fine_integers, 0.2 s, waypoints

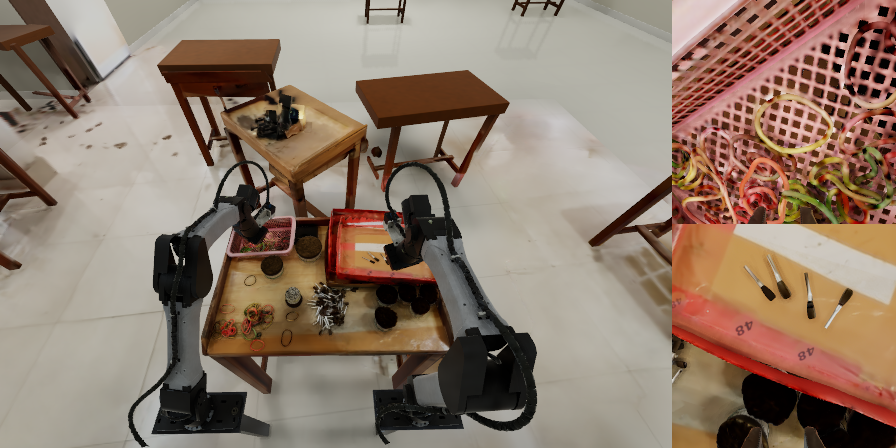R 320 -237 186, 34 12 -93, 31 -95 -1, 22. L 506 204 44, 26 -3 -97, -53 -84 -11, 18. Camera -81 -69 816, 65 -1 -76, -1 -100 0
32044,-23707,18560,-29918,-4702,-5480,2191,50637,20410,4362,-29451,8806,-4016,1816

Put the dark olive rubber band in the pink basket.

32029,-23705,18554,-29920,-4691,-5475,2206,48238,20598,9163,-28824,11691,-3608,1880
